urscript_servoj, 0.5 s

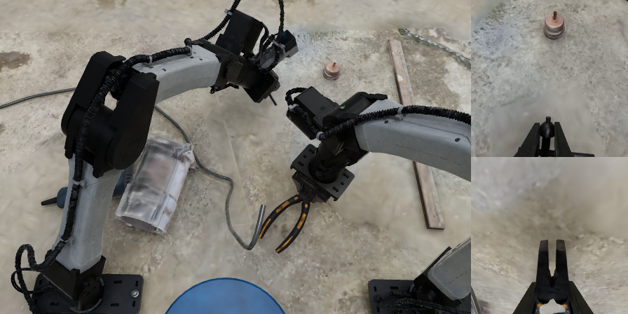R joints 40 95 58 -52 -11 78, 194 -105 57, -10 16 -98, -62 -78 -6, 29. L joints -33 129 95 -17 17 18, 456 -40 66, 35 -57 -74, -84 -54 2, 15. Camera -107 26 775, 47 2 -88, 2 -100 -1
servoj([0.7039, 1.6541, 1.0125, -0.9042, -0.1833, 1.3700]) # right
rq_move(175) # right
servoj([-0.5738, 2.2567, 1.6641, -0.2985, 0.2897, 0.3176]) # left
rq_move(213) # left

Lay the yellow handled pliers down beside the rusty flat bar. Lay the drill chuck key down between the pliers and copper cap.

servoj([0.3774, 1.4751, 0.9140, -0.9440, -0.1909, 1.4663]) # right
rq_move(255) # right
servoj([-0.7376, 2.3884, 1.9493, -0.4012, 0.1298, 0.1389]) # left
rq_move(255) # left
